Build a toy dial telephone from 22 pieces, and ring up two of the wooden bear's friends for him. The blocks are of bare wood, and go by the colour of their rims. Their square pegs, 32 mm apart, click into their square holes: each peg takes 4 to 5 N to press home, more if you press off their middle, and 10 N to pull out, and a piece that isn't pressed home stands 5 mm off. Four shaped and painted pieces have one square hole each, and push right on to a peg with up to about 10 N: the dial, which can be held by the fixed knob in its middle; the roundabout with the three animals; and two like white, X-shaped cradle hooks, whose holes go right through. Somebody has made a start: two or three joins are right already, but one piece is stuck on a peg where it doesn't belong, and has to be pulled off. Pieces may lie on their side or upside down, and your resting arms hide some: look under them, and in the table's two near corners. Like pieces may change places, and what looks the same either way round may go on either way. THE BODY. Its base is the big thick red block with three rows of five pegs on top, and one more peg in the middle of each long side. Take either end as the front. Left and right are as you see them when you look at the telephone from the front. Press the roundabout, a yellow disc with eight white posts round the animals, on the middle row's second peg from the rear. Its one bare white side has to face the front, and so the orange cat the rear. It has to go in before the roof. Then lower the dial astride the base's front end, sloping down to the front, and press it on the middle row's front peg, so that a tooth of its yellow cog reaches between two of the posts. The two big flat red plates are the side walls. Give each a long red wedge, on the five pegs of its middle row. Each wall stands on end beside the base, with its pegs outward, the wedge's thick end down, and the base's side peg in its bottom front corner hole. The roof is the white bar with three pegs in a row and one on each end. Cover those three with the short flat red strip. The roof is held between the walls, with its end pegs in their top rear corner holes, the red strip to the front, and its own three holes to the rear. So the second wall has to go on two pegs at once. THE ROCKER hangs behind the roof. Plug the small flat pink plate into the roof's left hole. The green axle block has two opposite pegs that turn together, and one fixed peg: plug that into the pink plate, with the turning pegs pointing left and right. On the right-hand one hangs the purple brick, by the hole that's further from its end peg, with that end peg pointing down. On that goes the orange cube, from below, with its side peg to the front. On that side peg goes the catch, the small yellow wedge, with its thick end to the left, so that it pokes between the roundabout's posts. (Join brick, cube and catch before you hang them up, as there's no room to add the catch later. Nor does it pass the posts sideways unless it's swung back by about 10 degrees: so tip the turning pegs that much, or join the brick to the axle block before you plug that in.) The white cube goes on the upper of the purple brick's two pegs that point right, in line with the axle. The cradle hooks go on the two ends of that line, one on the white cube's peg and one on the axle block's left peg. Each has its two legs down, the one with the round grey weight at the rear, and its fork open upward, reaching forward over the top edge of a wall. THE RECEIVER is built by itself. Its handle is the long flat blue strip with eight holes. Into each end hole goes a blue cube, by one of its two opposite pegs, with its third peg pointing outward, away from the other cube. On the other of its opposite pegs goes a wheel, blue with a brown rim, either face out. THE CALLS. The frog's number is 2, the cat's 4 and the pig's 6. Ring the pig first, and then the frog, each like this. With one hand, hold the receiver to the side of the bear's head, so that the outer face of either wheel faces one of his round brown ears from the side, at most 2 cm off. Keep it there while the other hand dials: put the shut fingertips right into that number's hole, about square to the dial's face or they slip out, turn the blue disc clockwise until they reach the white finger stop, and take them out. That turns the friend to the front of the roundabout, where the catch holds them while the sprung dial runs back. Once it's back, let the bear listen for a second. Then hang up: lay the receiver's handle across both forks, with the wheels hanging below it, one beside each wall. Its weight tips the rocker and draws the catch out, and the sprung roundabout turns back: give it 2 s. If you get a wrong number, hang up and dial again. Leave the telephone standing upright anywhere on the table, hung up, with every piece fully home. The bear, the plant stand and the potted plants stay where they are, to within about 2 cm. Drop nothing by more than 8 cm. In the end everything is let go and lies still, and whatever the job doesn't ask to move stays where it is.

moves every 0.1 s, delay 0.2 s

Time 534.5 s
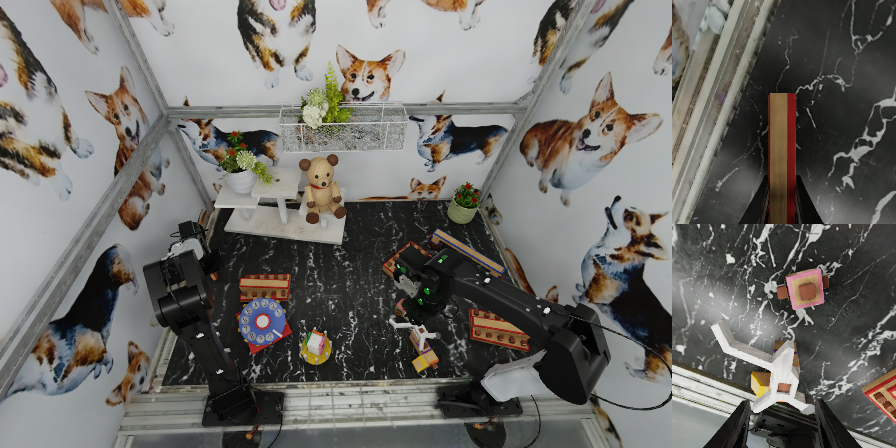C549 R557692338496600499585504552048 L395718390488594531591498541015

R481487528509514512500 L528444511512506500490
R480484530509514513500 L536444511513508499490
R480483530509514513500 L541450508512509497490
R481482530509513514500 L543454504512509496490
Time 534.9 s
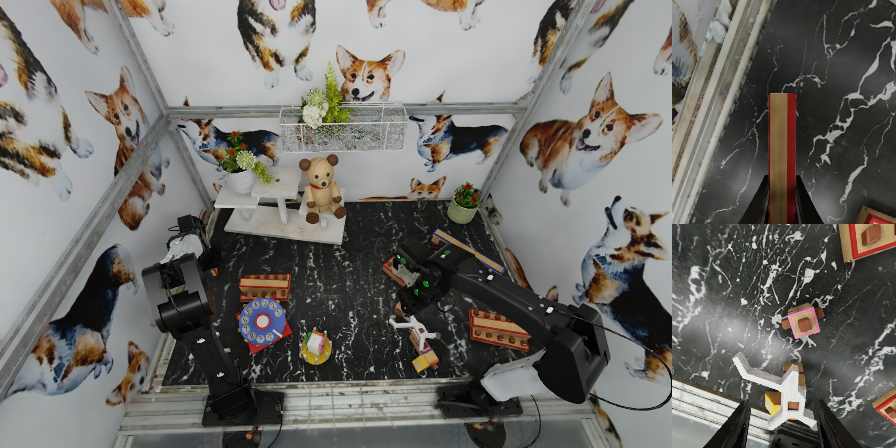C549 R553688344487599507590509544048 L399709391488593534592497539015

R485486523507511511500 L533465501509507496490
R486485524507511511500 L533465499510507496490
R484482526508511512500 L536464499510507495490
R483478530509512514500 L542460497511508495490
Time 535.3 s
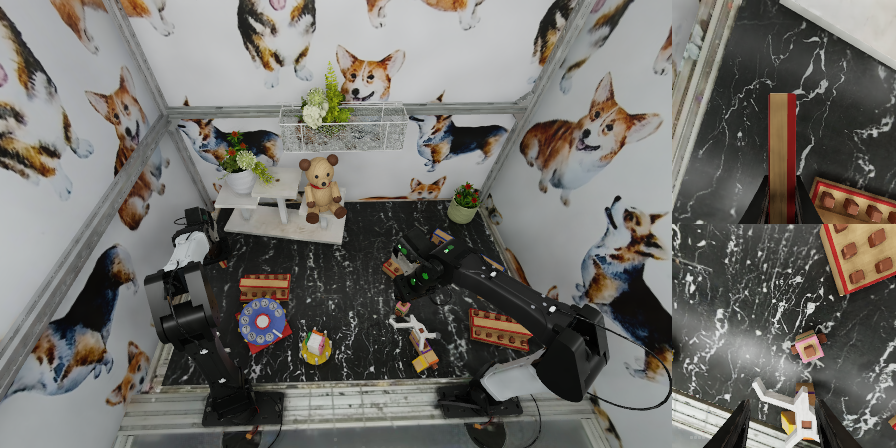C549 R549684350478596515592515536048 L410699392494591541595492532015

R486482525508510512500 L536463499511507496490
R486480525508510512500 L536463498511508496490
R485478527508510513500 L537465495511508495490
R484473531509511515500 L543463493511510494490
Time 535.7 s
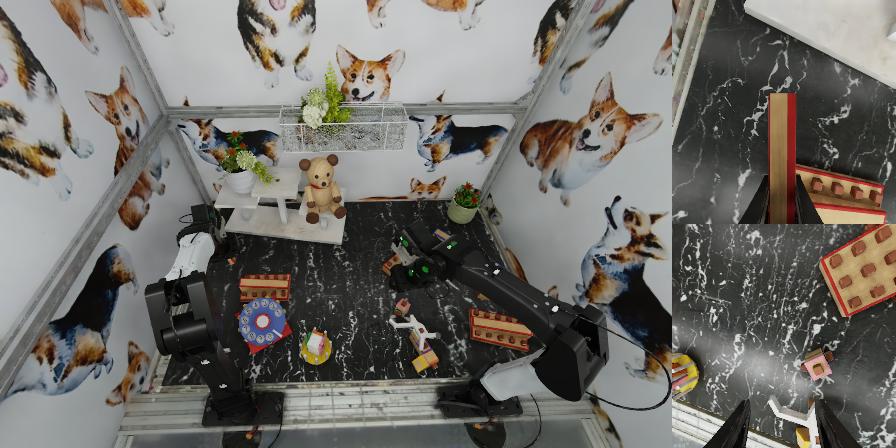C549 R546679356471593523593522529048 L419692391500589547596487525015

R487477526508510513500 L536467495511508495490
R487476526508510513500 L538466497511509494490
R486473526508510514500 L540468498511510494490
R485468530509511516500 L546466497512511493490
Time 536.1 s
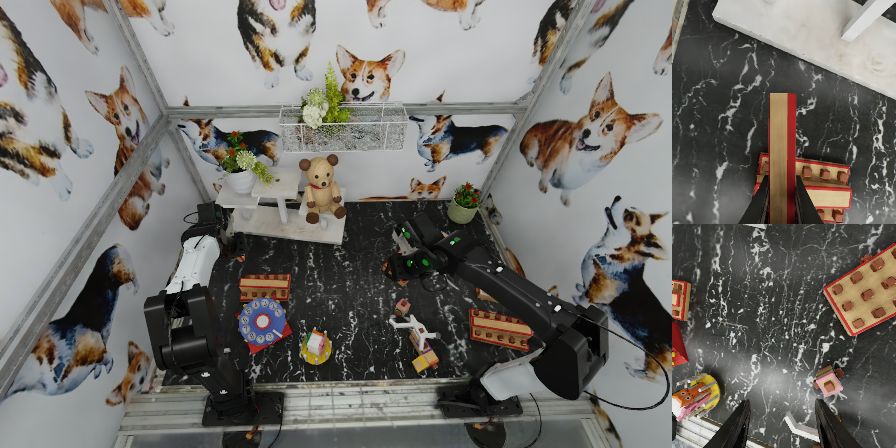C549 R543674362464588531593529523048 L429686389506586551597482518015

R488473526508509514500 L538469498511510494490
R488472526508508514500 L539468499512510493490
R489470526508509515500 L541468502512510493490
R487463530510509517500 L547466502513512492490
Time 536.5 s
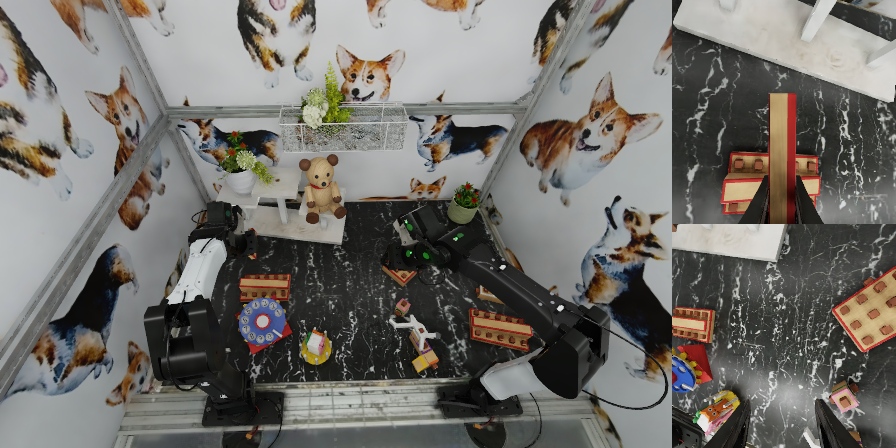C549 R540668367458582538591538518048 L440681388515582554597477508015

R489468525509508514500 L539468503513510493490
R490466525509508515500 L539466504513510493490
R490465525509508516500 L541465505514511492490
R490460528510509518500 L547463506514512491490
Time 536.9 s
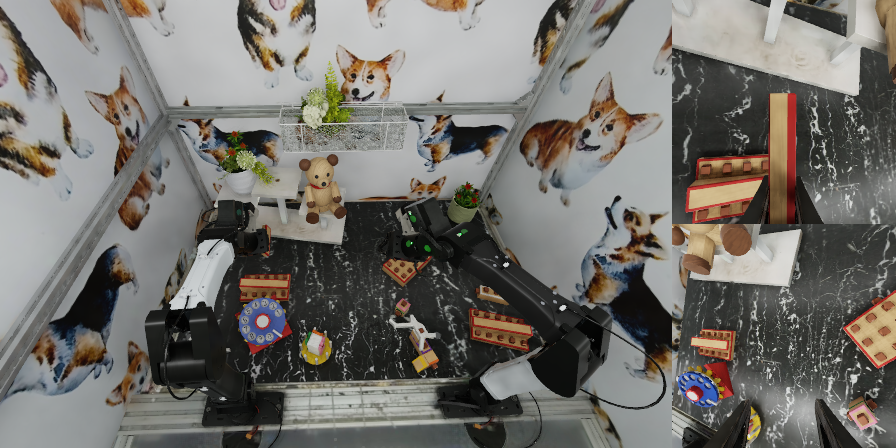C549 R538661372453575546587547514048 L451677388525579556596471499015

R491465524509507515500 L540464506514511492490
R491465523508506514500 L540461506514511492490
R492466522508506514500 L542458508515511491490
R493464523509506515500 L548455509516513490490
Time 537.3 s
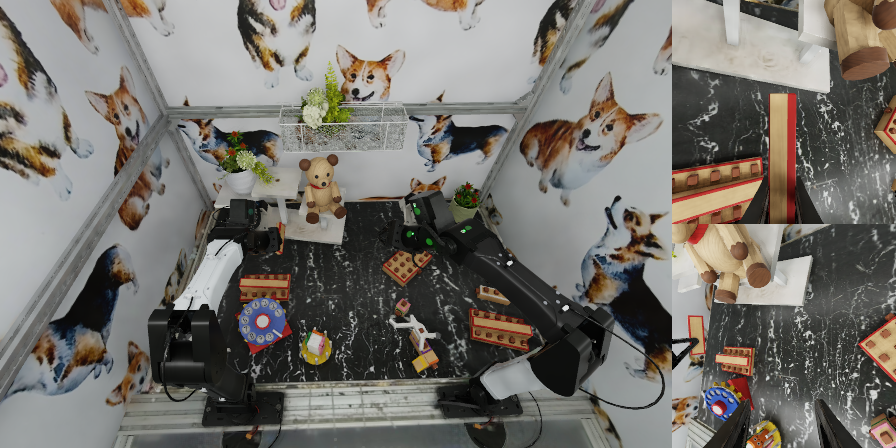C549 R537654377448567553582555512048 L462675388534576555593466490015

R494470519508505513500 L541457509516511491490
R493473518507504511500 L541459509515511491490
R492476518507504510500 L543461508514511490490
R492477520507504510500 L550459508514513489490
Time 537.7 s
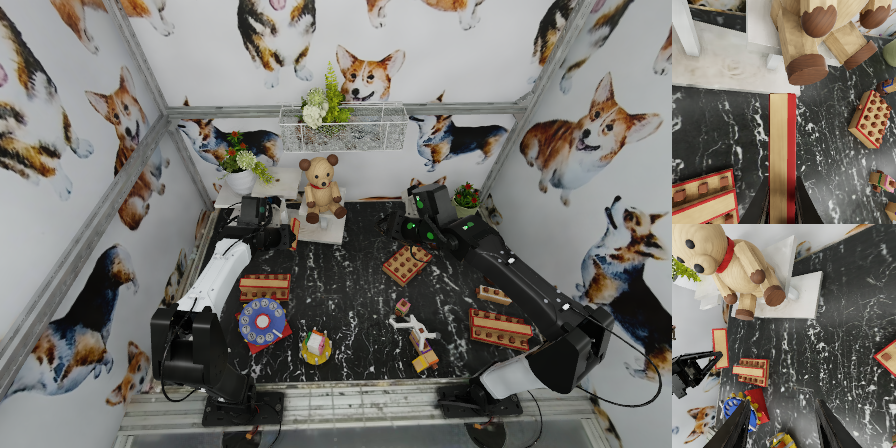C549 R536649380445561557578561510048 L472671388543571556590461480015

R494480517507503509500 L542463507513511491490
R494483515506503508500 L542464507512511490490
R494486514506502506500 L543463506512512490490
R493489514505502505500 L550461505512513489490
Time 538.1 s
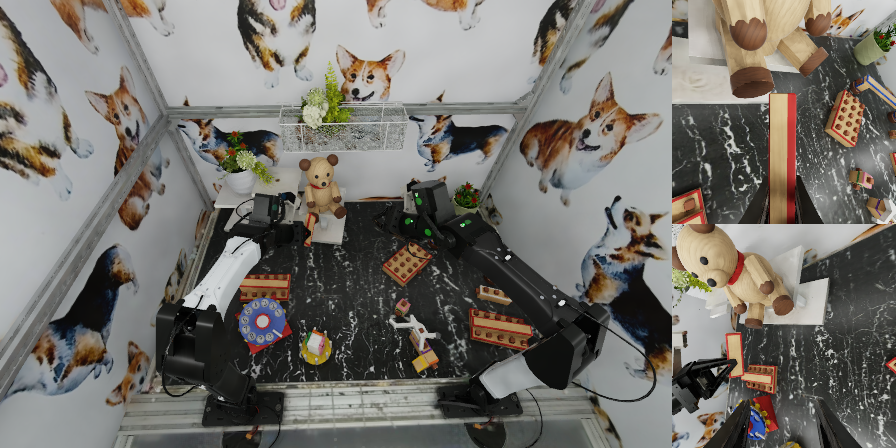C549 R534646383443557559575565510048 L484667389553566554585457470015

R494489513505502505500 L542464503512512490490
R495487511505502505500 L543464501512512489490
R497484509506501505500 L544464501512512489490
R497484508506501505500 L551462501512513488490
